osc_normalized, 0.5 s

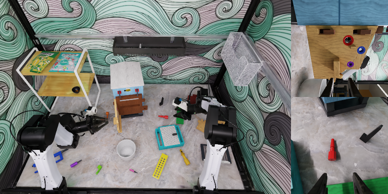R 454 -242 60, 25 73 -64, 96 -25 8, 42. L 343 151 134, 28 -96 1, -1 1 100, 24. Camera -124 -68 885, 65 1 -76, 1 -100 0

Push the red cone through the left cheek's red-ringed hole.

[0.008, 0.010, -0.018, -0.006, -0.005, -0.002, 0.07, 0.000, 0.000, 0.000, 0.000, 0.000, 0.000, 0.48]
